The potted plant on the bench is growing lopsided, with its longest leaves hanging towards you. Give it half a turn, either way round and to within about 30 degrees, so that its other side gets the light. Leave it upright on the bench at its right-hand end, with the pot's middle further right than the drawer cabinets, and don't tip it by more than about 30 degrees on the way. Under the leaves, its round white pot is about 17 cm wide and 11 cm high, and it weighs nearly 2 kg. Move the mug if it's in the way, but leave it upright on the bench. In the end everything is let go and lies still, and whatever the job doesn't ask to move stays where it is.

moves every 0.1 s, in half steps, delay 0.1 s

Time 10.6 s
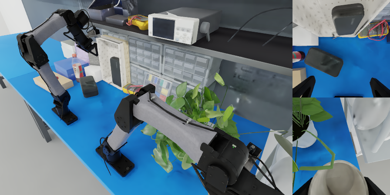C535 R560617316554573543559504419078 L418591502536587535572498430092

R498462510502498490500
R500492503
R500512497
R502516496
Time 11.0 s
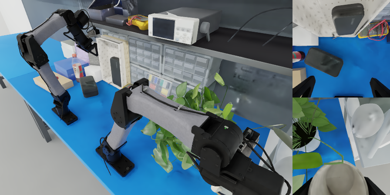C535 R559608319558569544560500420078 L418591502536587535572498430092

R502514496
R503514497
R503514497
R503514497
R503514497
R503514497
R503514497
R503512497
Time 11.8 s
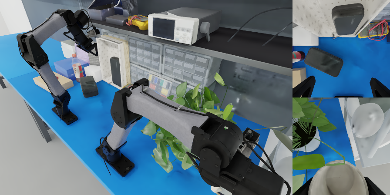C535 R559608318558569544560500420078 L418591502536587535572498430092

R503510497
R502506499
hold
hold
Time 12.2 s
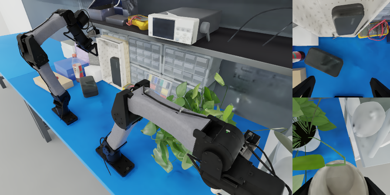C535 R559610318557569544560501420078 L418591502536587535572498430092

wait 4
R493454495502512496500
R485408492503522492500
R472366495505532488500
R460328503504538483500
